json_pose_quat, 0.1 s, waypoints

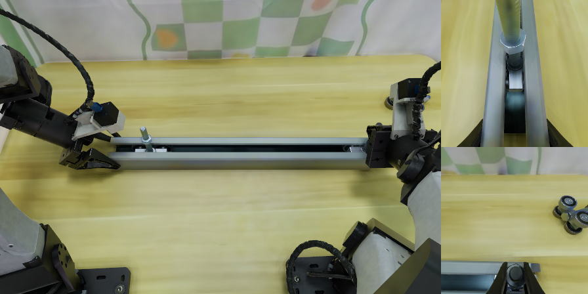R 240 -323 87, 84 -3 -54, -3 -100 2, 18. L 252 178 25, -3 -71 -71, -100 4 0, 55. Camera -87 -3 554, 54 -4 -84, -5 -100 2
{"right": {"position": [0.240, -0.323, 0.087], "rotation": [0.014, 0.879, -0.010, 0.477], "gripper": 0.018}, "left": {"position": [0.252, 0.178, 0.025], "rotation": [0.277, 0.640, -0.666, 0.265], "gripper": 0.055}}

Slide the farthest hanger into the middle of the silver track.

{"right": {"position": [0.239, -0.316, 0.085], "rotation": [0.004, 0.881, -0.015, 0.474], "gripper": 0.015}, "left": {"rotation": [0.277, 0.642, -0.662, 0.269], "gripper": 0.013}}
